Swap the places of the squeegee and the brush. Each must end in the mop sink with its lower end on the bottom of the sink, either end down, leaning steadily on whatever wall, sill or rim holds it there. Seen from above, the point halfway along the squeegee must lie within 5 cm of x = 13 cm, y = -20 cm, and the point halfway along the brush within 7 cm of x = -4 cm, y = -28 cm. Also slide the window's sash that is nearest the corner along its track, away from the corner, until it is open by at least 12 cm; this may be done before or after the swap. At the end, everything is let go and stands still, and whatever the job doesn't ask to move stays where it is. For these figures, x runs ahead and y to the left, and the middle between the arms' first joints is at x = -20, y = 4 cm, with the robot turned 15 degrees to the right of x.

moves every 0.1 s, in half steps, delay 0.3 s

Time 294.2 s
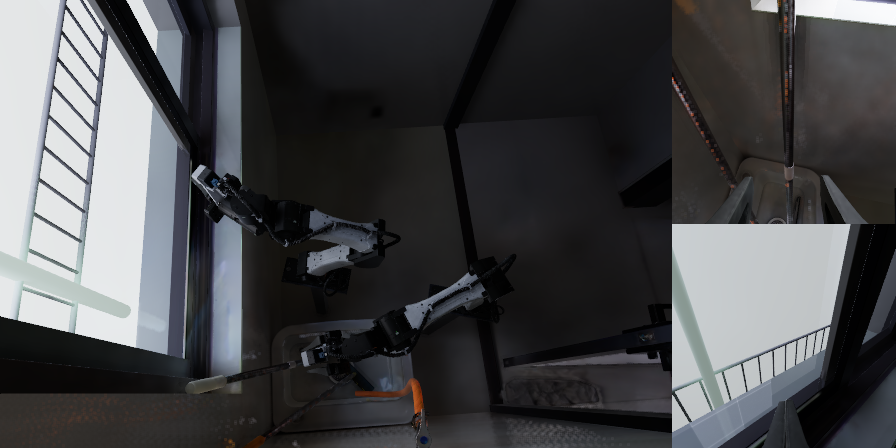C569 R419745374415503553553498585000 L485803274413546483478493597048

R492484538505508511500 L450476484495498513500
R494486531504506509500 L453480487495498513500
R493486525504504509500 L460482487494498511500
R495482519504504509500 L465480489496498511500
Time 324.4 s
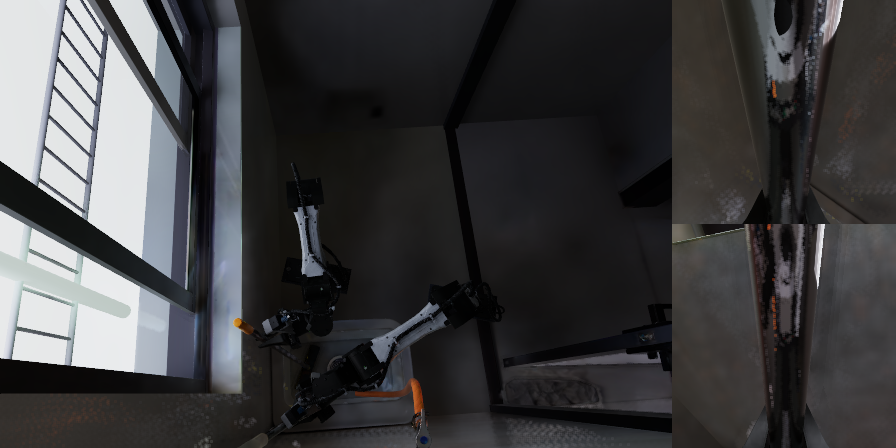C569 R449817285411509455456510589016 L477810240428544446440501580016

R502502495 L503504501
hold
hold
hold
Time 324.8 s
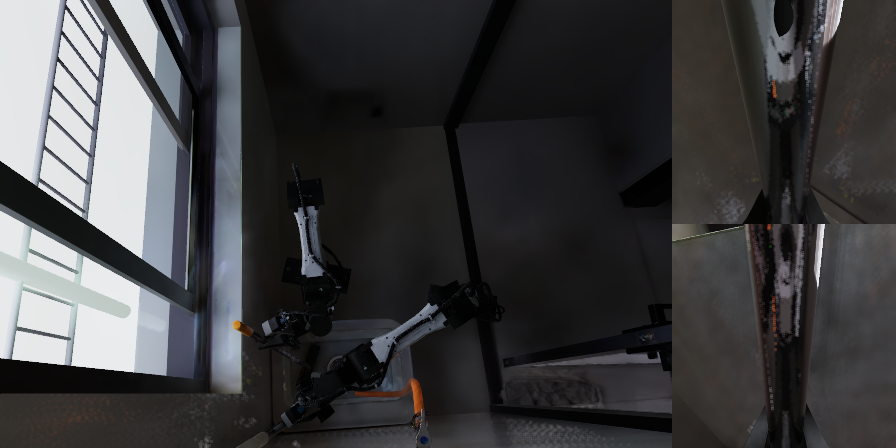C569 R450817284412510454455509589016 L477811240427544447441501581016

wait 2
R500500500500500500524 L500498500500500500532
R500500500500500500524 L500498500500500500532
R500500500500500500520 L501500502501500497524
R499504503 L503506503
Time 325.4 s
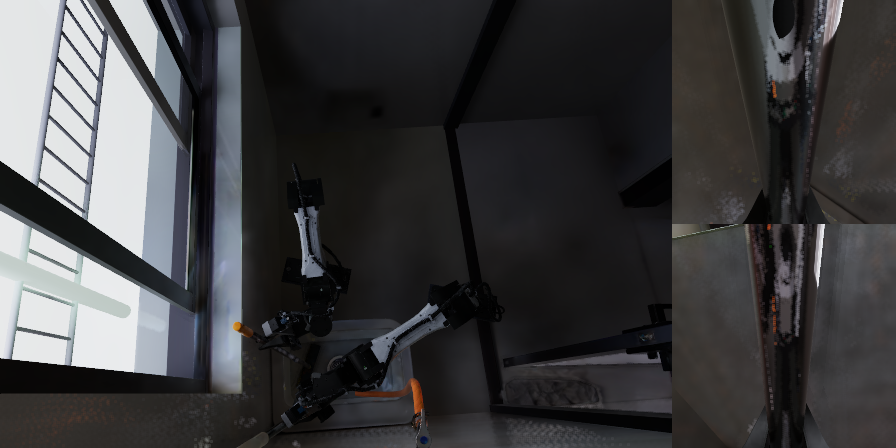C569 R450817284412510453454509588018 L477811240427544447441501581020

R499504503 L503508503
R499504503 L503508503
R515496509504494500500 L517494514
R529488518504486500500 L531480526
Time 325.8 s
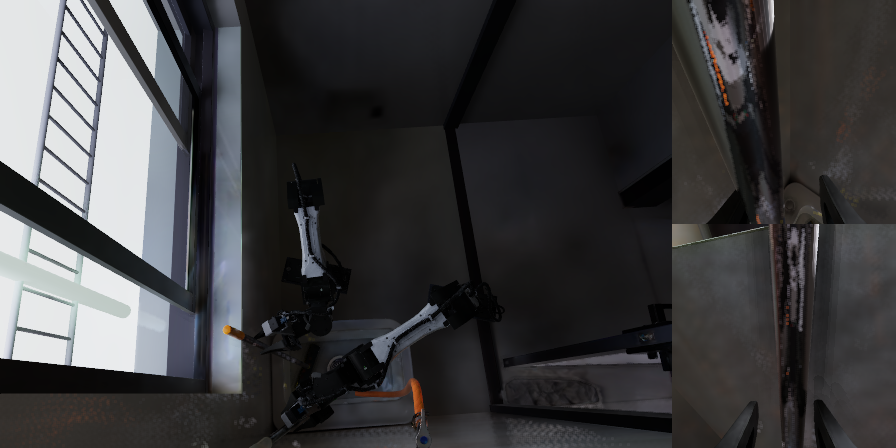C569 R450817284412510453454511588039 L477810240427542447441500581047

R541478524504480500500 L542466537
R543474529503478501500 L552452545
R537476530505482502500 L550452546
R530480529508486503500 L546468541
